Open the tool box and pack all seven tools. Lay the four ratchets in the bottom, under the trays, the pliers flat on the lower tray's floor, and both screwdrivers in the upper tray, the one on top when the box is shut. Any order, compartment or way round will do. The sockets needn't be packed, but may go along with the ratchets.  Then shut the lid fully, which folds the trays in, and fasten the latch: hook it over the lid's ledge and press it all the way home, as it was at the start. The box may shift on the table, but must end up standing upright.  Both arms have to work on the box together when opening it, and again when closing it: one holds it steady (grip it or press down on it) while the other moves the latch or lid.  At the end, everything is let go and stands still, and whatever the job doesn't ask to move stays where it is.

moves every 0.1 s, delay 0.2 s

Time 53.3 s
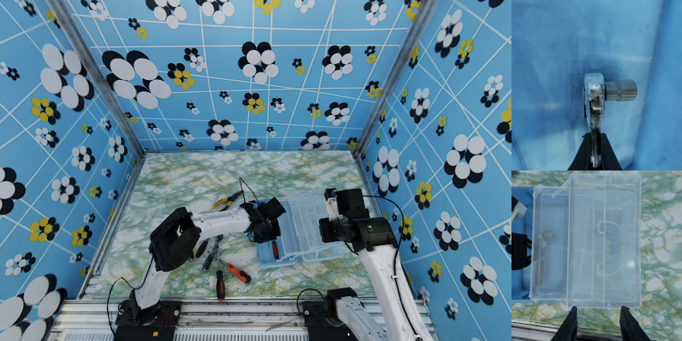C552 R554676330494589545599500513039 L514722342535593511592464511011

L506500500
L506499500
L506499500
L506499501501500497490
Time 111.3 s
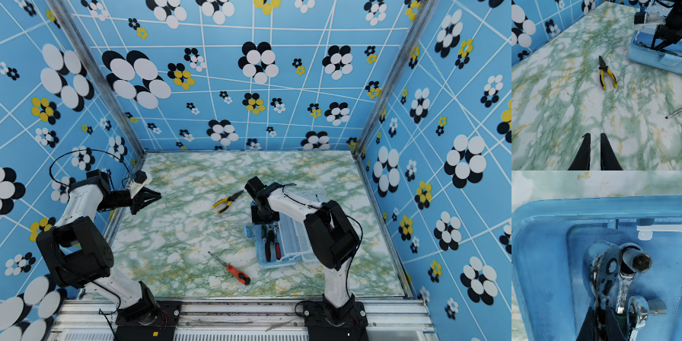C552 R503718356495599514599504510010 L409681364575552541549498413011

R498510497
R498510497
R498510497
R498508497
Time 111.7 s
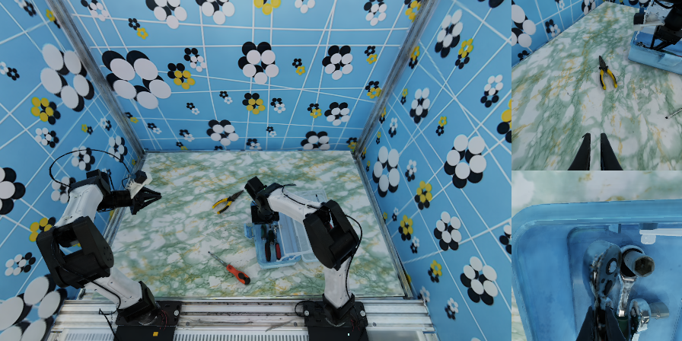C552 R503718356494599514599504511010 L409681364575552541549498413011

R498505499
hold
hold
hold
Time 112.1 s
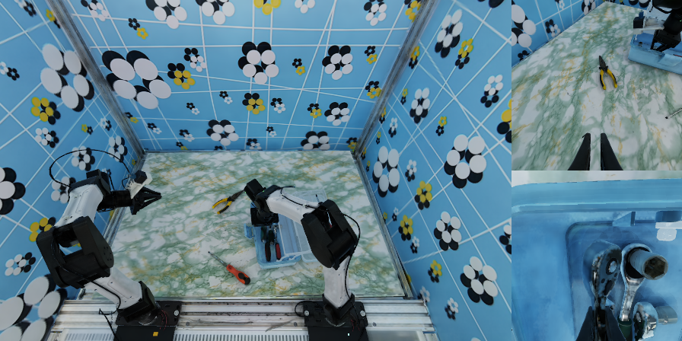C552 R503720356495599514599504511010 L409681364575552541549498413011

hold
hold
R505501493497500498514
R510503487494500496513
R514490485493500495511
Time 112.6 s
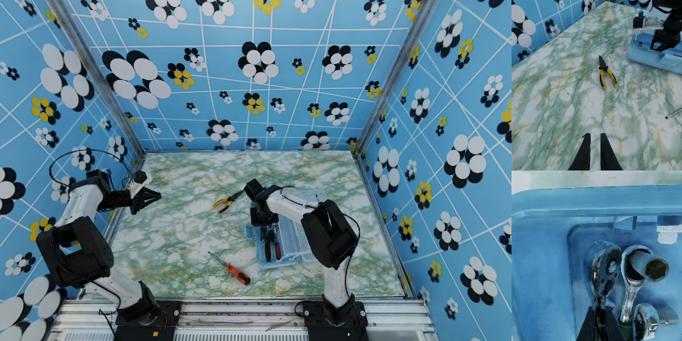C552 R502720356494599514599504511011 L409681364575552541549498413011

R517476483492500494500
R515455488494499495500
R511436496
R501425498503494502500
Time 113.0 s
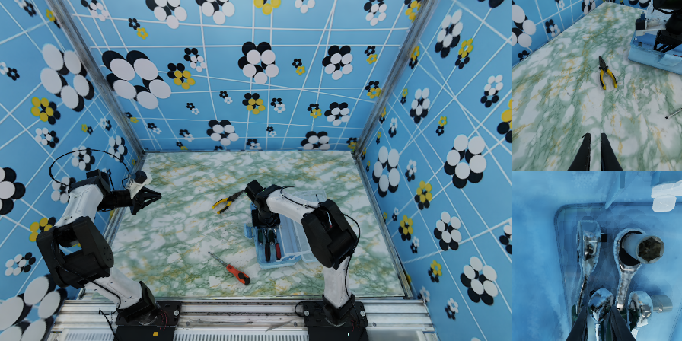C552 R505719352499600508599500511022 L409681364575552541549498413011

R494424494505490503500
R486441471503481501506
R478457451501473498506
R468470437501467498509
